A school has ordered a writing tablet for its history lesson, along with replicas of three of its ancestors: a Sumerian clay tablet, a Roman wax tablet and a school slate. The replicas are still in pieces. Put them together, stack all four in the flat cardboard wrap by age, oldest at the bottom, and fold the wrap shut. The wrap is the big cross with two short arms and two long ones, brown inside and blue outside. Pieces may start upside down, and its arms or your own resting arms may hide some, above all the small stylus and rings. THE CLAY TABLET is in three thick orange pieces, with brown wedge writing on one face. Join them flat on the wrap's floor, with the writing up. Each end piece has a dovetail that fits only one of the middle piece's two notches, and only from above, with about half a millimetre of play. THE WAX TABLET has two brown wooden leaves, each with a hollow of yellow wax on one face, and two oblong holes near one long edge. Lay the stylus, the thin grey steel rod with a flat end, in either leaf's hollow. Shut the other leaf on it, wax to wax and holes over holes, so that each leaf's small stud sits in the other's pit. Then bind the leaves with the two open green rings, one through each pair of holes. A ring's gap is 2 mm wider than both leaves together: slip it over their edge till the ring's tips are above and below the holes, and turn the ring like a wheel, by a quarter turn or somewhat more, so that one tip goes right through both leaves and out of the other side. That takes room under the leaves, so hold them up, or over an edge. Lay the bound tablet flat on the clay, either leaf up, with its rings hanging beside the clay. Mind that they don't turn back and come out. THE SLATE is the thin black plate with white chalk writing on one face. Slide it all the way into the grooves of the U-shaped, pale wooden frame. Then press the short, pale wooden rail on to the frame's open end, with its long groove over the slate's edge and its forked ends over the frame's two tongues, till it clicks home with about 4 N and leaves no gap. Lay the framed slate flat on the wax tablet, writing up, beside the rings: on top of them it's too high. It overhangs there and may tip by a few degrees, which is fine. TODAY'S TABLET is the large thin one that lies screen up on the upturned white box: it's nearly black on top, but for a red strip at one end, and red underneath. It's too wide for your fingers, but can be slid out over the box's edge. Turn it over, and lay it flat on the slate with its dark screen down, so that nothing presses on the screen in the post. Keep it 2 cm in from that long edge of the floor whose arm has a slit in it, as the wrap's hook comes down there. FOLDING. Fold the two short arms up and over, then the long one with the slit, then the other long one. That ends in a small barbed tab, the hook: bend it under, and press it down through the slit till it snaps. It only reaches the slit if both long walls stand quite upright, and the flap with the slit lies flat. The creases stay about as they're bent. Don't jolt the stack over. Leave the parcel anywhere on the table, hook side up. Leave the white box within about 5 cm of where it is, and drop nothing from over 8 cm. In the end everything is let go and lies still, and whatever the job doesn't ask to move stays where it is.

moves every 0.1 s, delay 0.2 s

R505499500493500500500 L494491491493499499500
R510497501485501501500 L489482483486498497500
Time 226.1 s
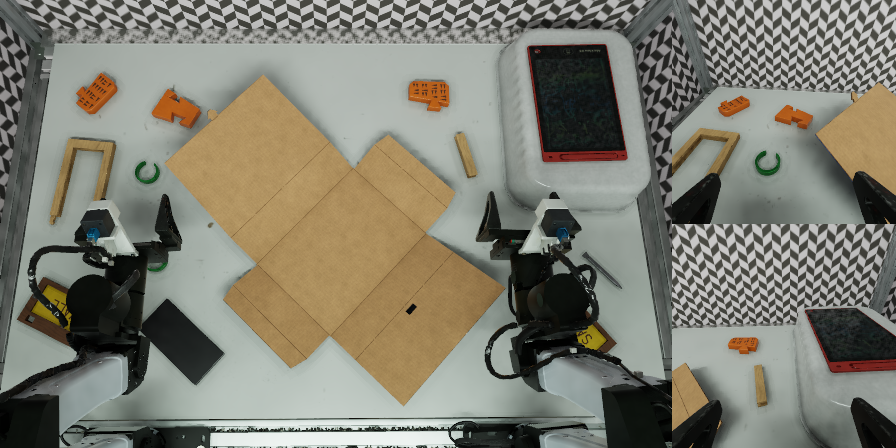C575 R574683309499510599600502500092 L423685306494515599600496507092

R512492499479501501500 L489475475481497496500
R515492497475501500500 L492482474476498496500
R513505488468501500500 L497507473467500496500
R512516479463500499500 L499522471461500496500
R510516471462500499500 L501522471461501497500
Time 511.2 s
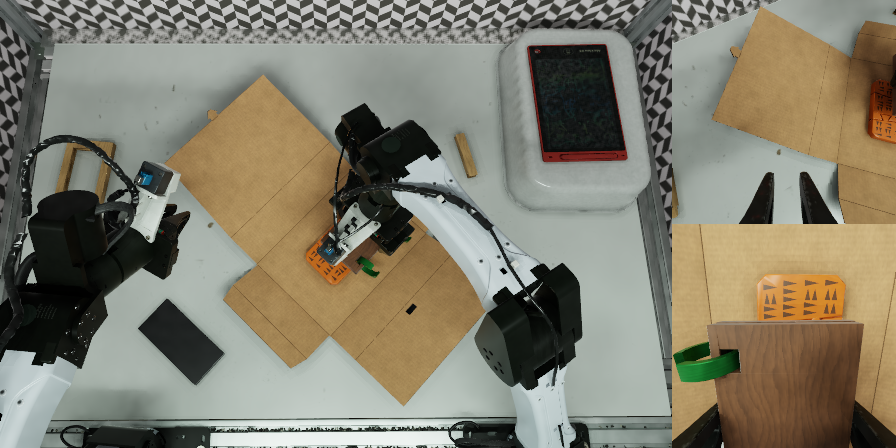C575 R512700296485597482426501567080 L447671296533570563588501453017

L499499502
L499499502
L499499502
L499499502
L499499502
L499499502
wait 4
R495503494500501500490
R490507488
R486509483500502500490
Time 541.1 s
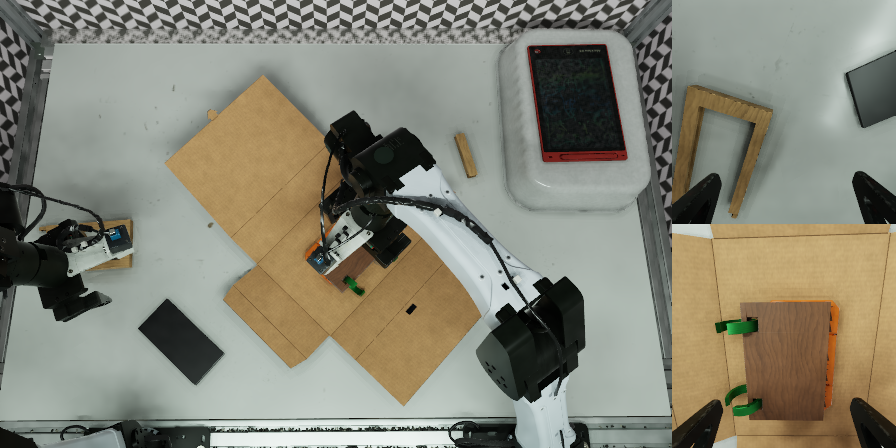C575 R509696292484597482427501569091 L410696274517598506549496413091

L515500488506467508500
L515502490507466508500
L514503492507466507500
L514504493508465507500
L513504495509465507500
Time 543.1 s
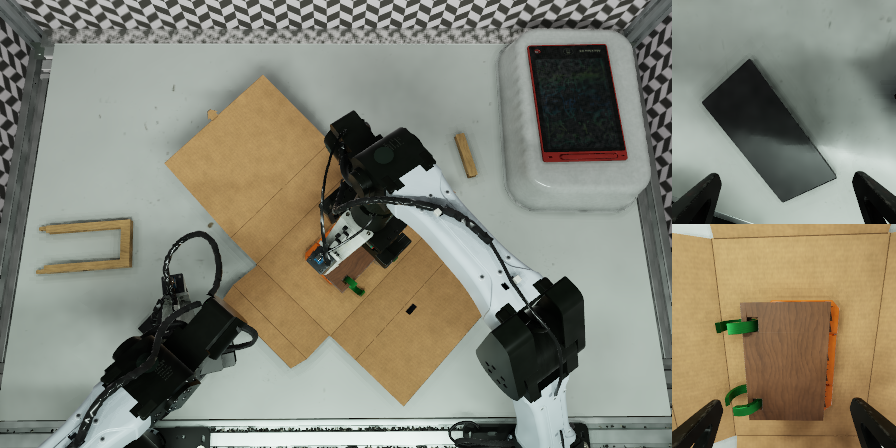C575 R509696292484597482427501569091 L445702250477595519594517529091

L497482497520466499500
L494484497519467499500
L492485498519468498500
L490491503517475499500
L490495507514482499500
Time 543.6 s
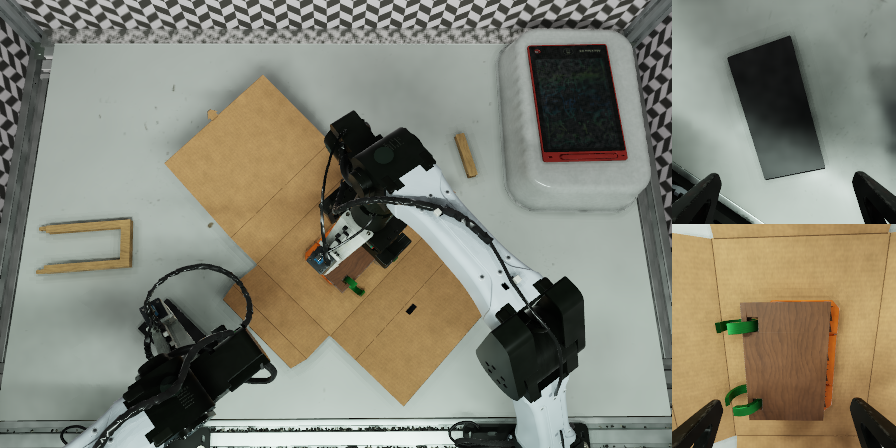C575 R509696292484597482427501569091 L446700245470592523578510561091

L490498509512488500500
L490501509510492500500
L491503510509494500500
L492503511510494500500
L494501512510496500500
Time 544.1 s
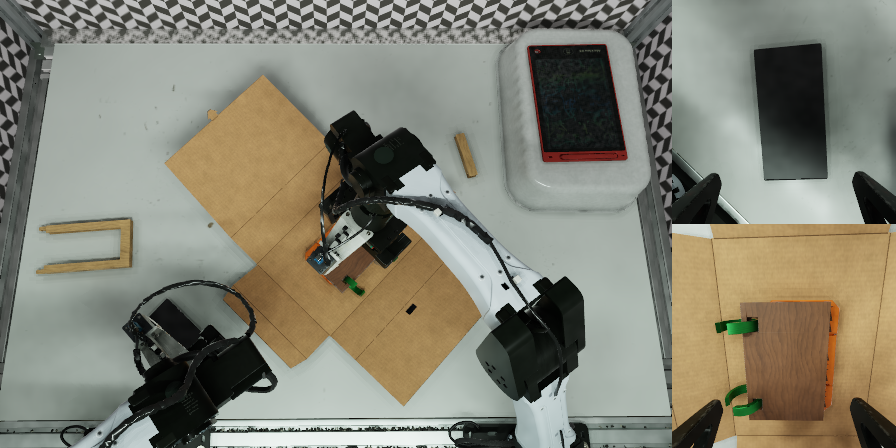C575 R509696292484597482427501569091 L443701244467591524569506572091

L496498511509497500500
L497496511509497500500
L497495510508498500500
L496495510508498500500
L496495510508498500500
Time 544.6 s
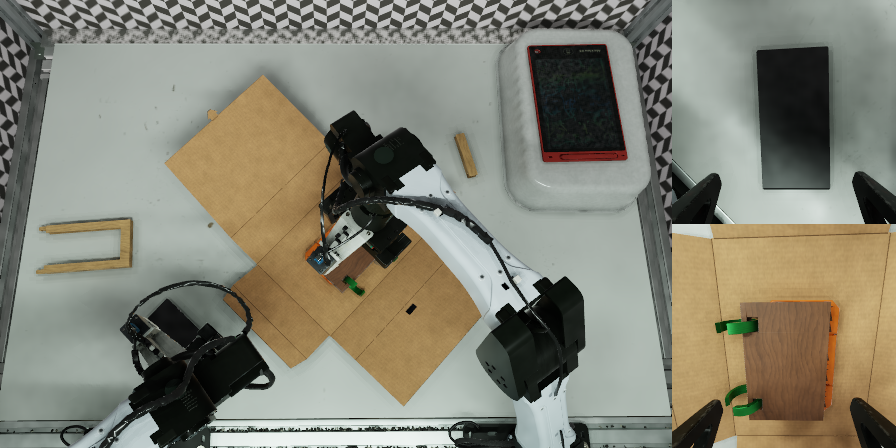C575 R509696292484597482427501569091 L443702245466591524567505574091

L496495509508498500500
L496495509508499500500
L496495509508499501500
L496495509507499501500
L496495509507499501500
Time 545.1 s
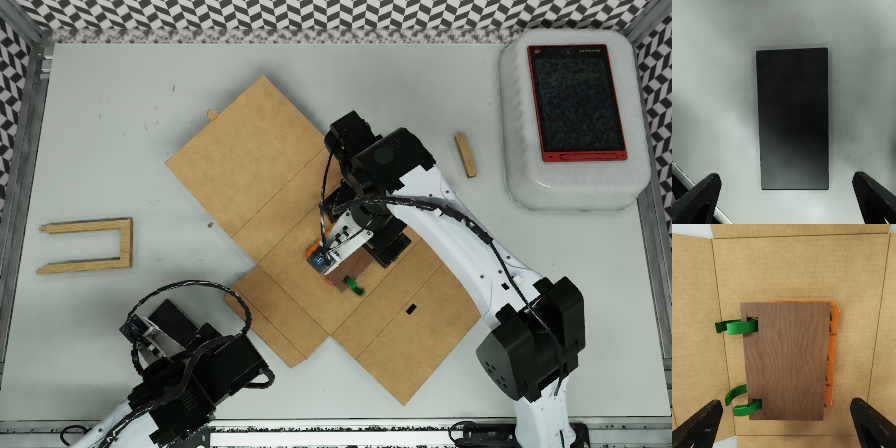C575 R509696292484597482427501569091 L443702245467591525567504574091

L496495509507499501500
L496495509507499501500
L496495509507499501500
L496495509507499501500
L497496507507499500500
L498497505505499500500
L499499503503499500500
L500499502
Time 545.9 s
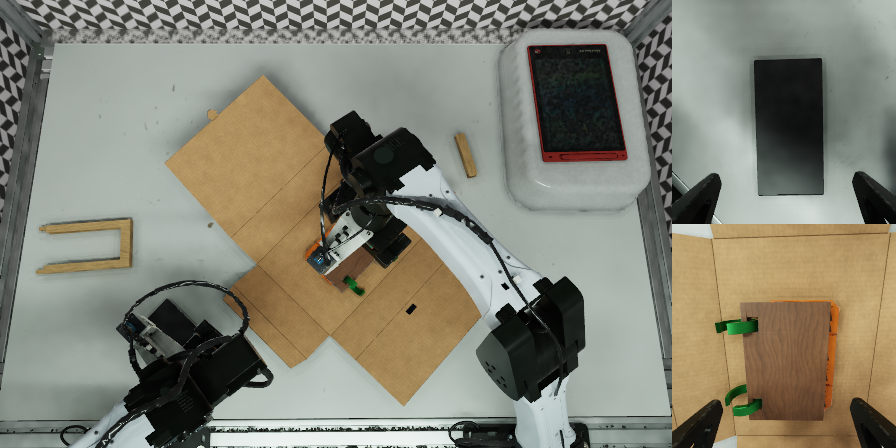C575 R509696292484597482427501569091 L442701247466590529566501575091

hold
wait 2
R490494492501506502500 L499495513497503497500
R479487484502511504500 L498489524494507494500
R475482482503514505500 L501486529492511493500
R467472480506515508500 L505481533494517490500
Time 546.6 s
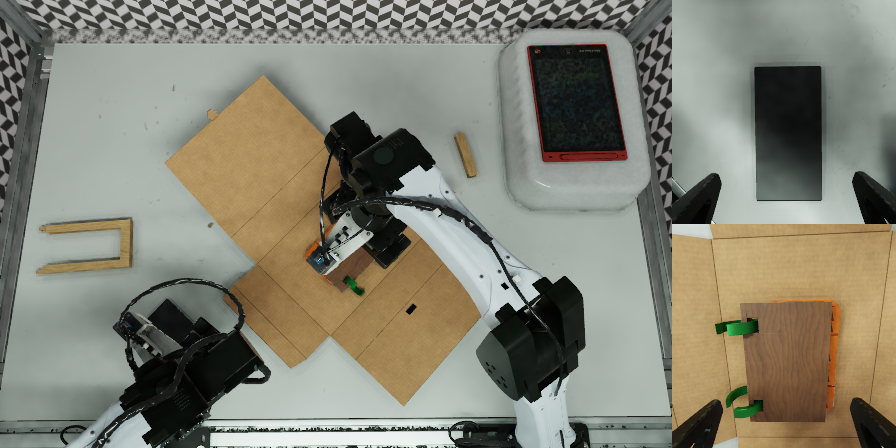C575 R510698290485597481430504572091 L439701250465590526564502577091

R466469480507517510500 L503480535495521490500
R468472478505519510500 L498479538496522490500
R475479487504515508500 L504484528498520492500
R475482486503516508500 L502483528500521493500
R475485483503517508500 L497482529502521494500
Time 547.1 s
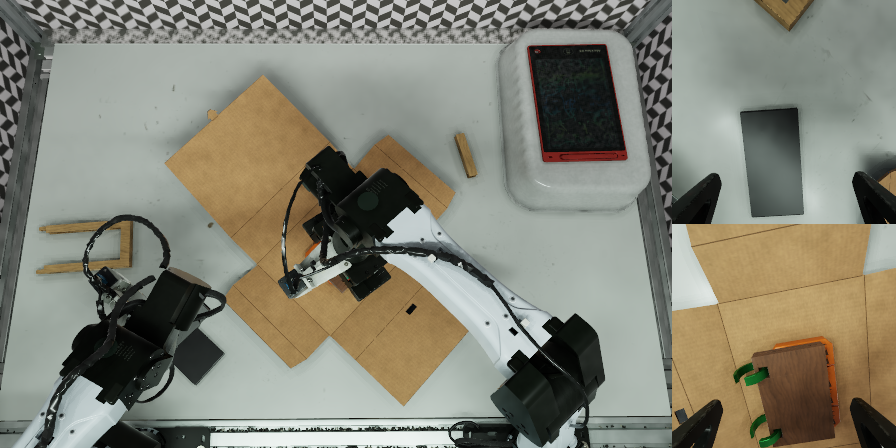C575 R500691279478597488442497582091 L434694262476594525572500570091

R473484476503518508500 L489476536504520494500
R476481484505514508500 L496479530505518495500
R477482487506515508500 L495478529506519497500
R478486487505517507500 L491477528507519498500
R478489481505519507500 L482472533510518499500
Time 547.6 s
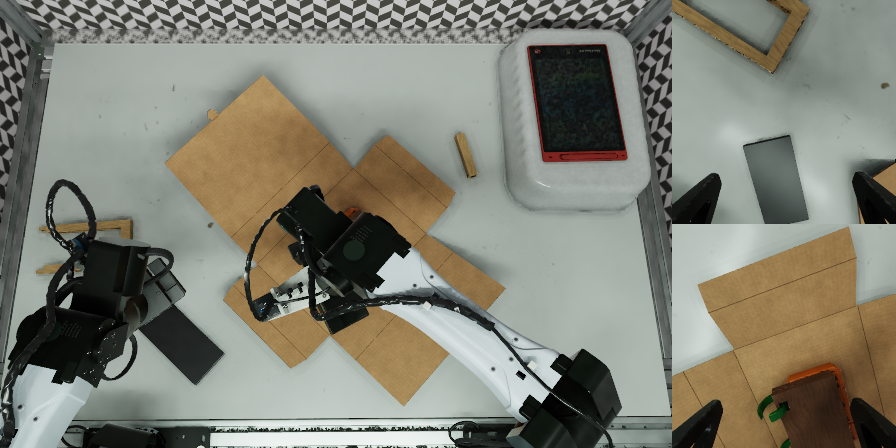C575 R493689270473596492456495590091 L428688269483594528582498557091

R479488487505515507500 L490476529509516498500
R479488489505516507500 L489476528510517500500
R479488491505518508500 L485474527510518502500
R478490487505520508500 L477468530512518503500
R481489490505515507500 L485472527511515502500
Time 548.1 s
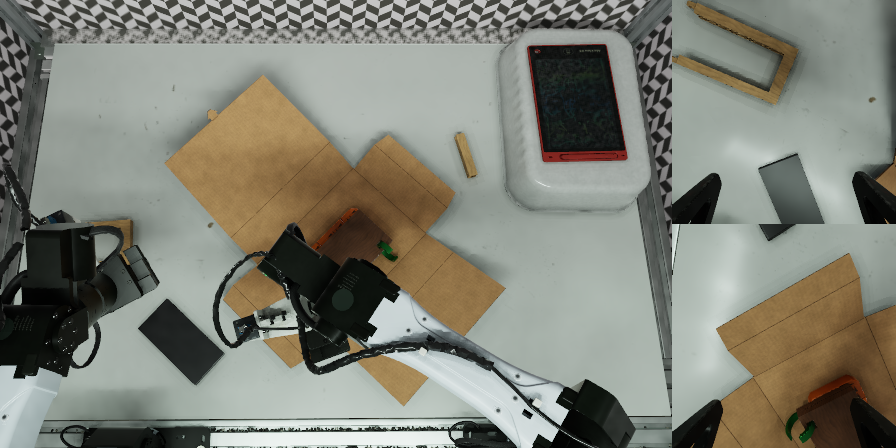C575 R489690261472596498472494596091 L418682275486593535589496546091

R478488492505516508500 L485472526512516504500
R478489494505518509500 L481471523512516505500
R477490491505520509500 L473466524514516507500
R480489493505515508500 L481469523513514506500
R475488493504518509500 L495476522511513504500
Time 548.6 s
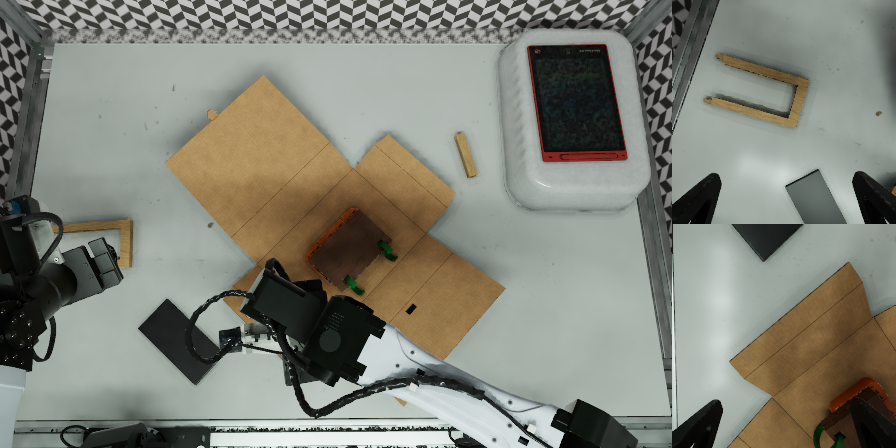C575 R485692253472596504489493599091 L406675278484589542593499537091

R471490492504523510500 L503483519508510501500
R465492488504527511500 L505485517508508500500
R460495486503529512500 L504485517508506499500
R458499490502530512500 L505485516508505499500
R456499495501532512500 L505485516508505499500
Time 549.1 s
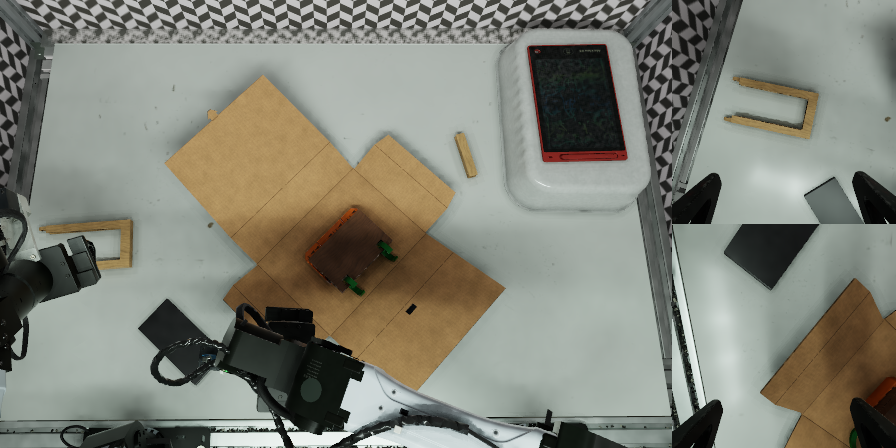C575 R477693245470594512511491599091 L404673280484588546595502530091

R453496496501532513500 L504485516508505499500
R452494495501532514500 L504485516508504499500
R454496495500530514500 L504485516508504499500
R460498497500526513500 L504485516508504499500
R465499500500523512500 L504485516508504499500
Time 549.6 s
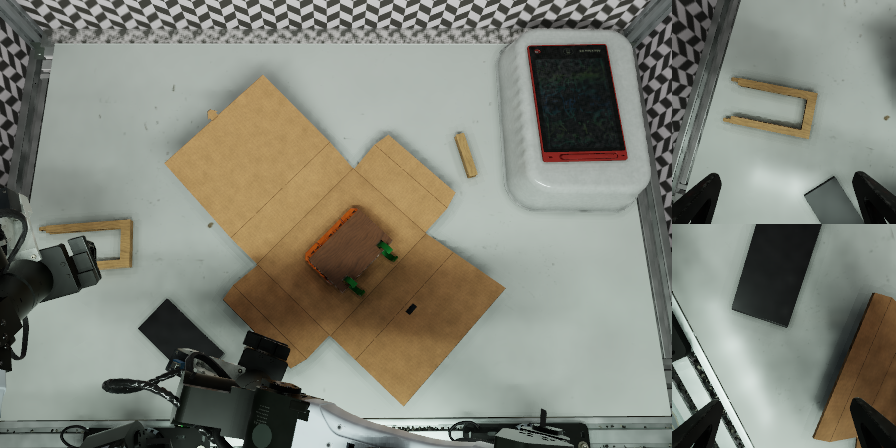C575 R464697239470593521543494590091 L404673280484588546595502530091

R473496503501517510500 L504485516508504499500
R477496505502513509500 L504485516508504499500
R480497507503509508500 L503487514507503500500
R480499508503507508500 L502492509505503500500
R480499507503505508500 L501497505
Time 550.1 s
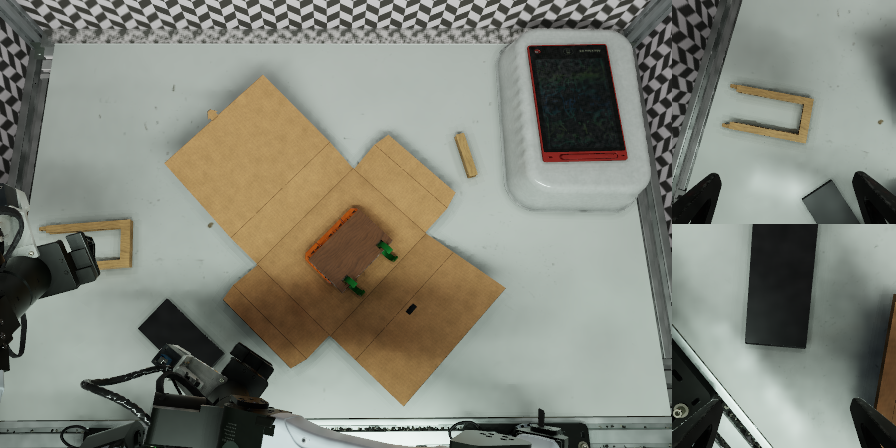C575 R458700237470592524560498580091 L404670282485585550596500528091

R479498508504504508500 L501499503
R479497508504504508500 L501499502
R479498508504504508500
R480496508503503507500
R482493507503503507500
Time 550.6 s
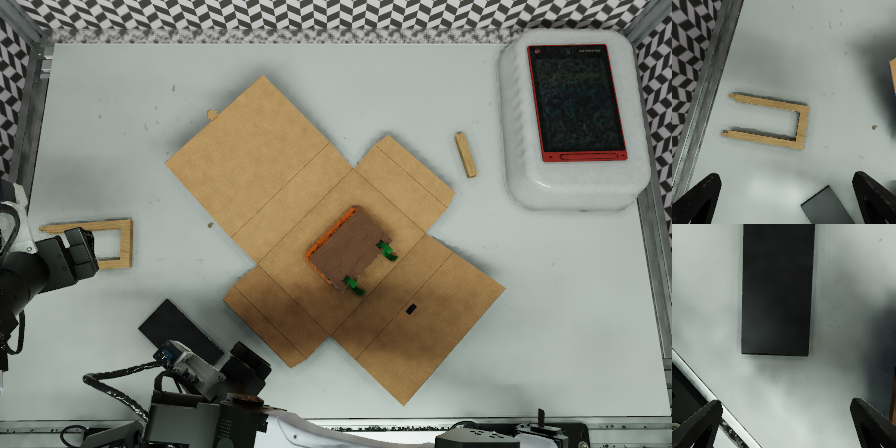C575 R457704238471592525562499578091 L404670283486584552596500527091

R482490507504502507500
R484490506504502507500
R485490506504502507500
R485490506503502507500
R485491506503502507500
R486491506503502507500
R486491506503502507500
R486491506503502506500
R487491506503502506500
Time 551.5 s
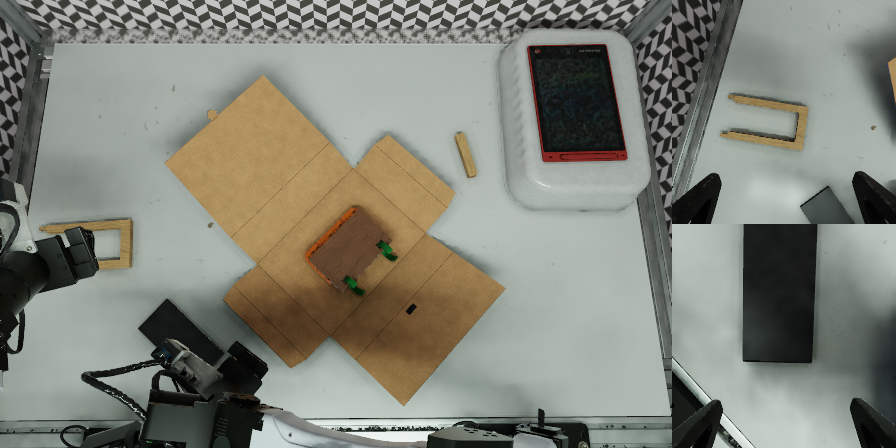C575 R455704238470592525563499578091 L405669284486584552597500526091

R487491506503502506500
R487491506503502506500
R487491506503502506500
R487491506503502506500
R488492506503502505500
R490494504503502504500
R495498503502501502500
R498500501
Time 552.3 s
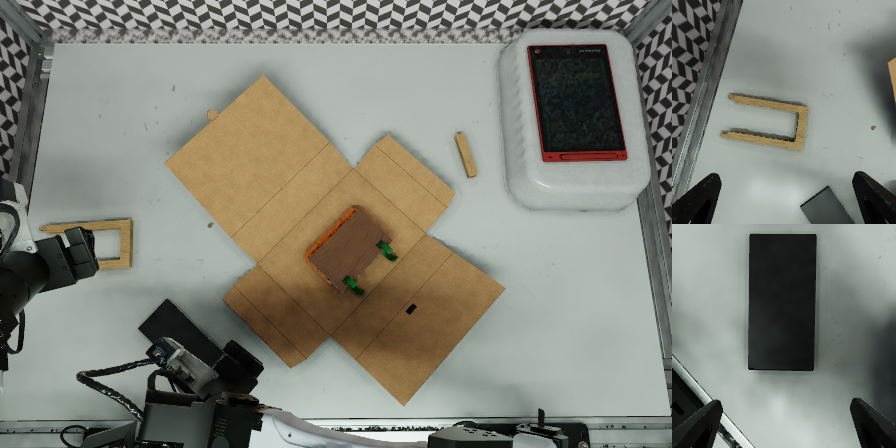C575 R453702240466590528564501577091 L405669284486584552597500526091

hold
hold
hold
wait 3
R506496512500502501500
R513492525500505501500
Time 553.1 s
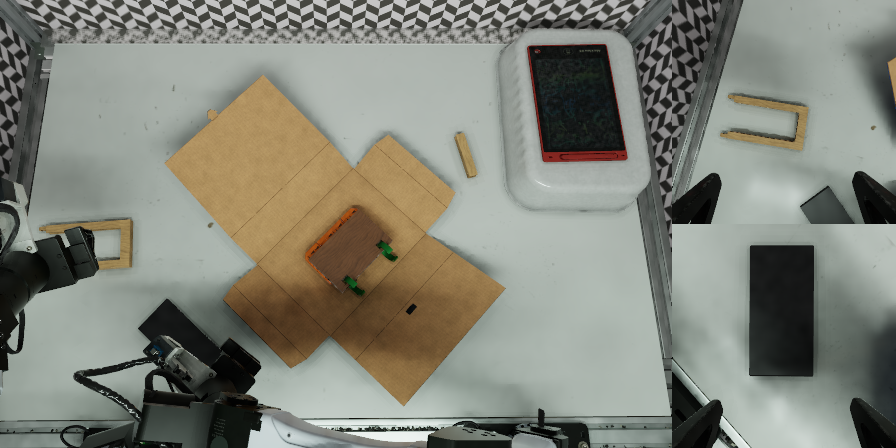C575 R452702240466589529564500576091 L405669284486584552597500526091

R519488535500507501500
R526484542500508501500 L513507496497497497500
R528477542500508502500 L525514492495494494500
R527472538500507503500 L534520489492491492500
R528472534500506503500 L533527480490487492500
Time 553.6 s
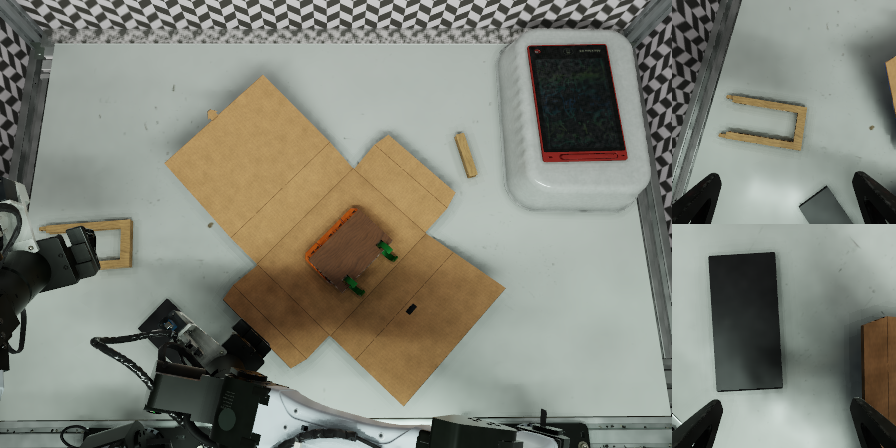C575 R457702252469590532571500570091 L408669285488584553597498525091

R531475532500506502500 L530532473488484492500
R534479531499506501500 L527533469487483493500
R535479530499506501500 L525529466488482495500
R536479529499506501500 L523527464488481497500
R537480527499506501500 L521527463488480498500
